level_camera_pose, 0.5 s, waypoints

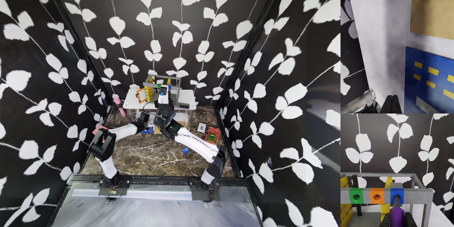R -7 412 487, 19 -14 97, 98 -1 -19, 18. L -193 814 577, 0 69 72, 0 72 -69, 0. Camera 908, 2 77 64, 100 -2 0
R498603372519486597598499481018 L452704394500569572500572431000

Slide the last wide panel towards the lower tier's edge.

R499602372519485597598500481000 L451699395499568573501573432000
